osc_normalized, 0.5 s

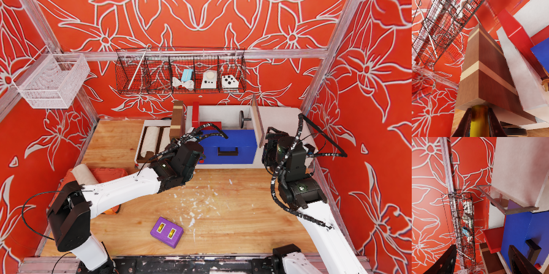R 334 -261 326, 96 1 -28, -28 -1 -96, 62. L 386 68 245, 93 26 -27, -1 -69 -72, 18. Camera -127 -54 874, 65 1 -76, 0 -100 -1

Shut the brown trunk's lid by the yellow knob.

[0.000, 0.000, 0.000, 0.000, 0.000, 0.000, -0.36, 0.001, 0.250, 0.006, -0.514, -0.012, -0.023, 0.74]
